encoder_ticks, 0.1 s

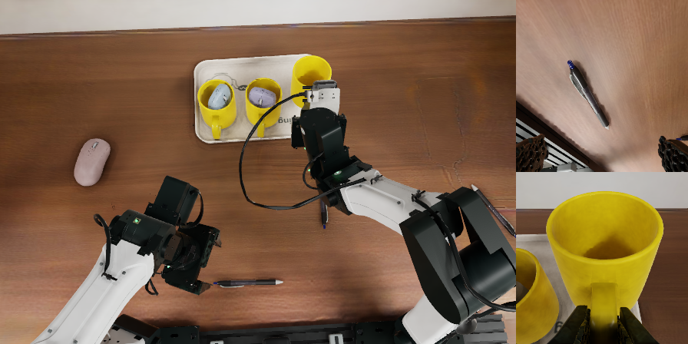R joints 27 103 49 25 24 13, 452 -92 132, 90 1 -44, 1 -100 0, 14. L joints -23 69 39 -55 22 -93, 148 121 95, -6 -37 -93, 94 -33 8, 67. Camera 24 31 907, 35 -1 -94, -3 -100 -1
2354,3219,2610,2334,2322,2191,14,1783,2828,2487,1420,2294,988,67

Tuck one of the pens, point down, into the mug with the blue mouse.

2362,3242,2594,2375,2324,2186,0,1769,2863,2447,1448,2303,968,68
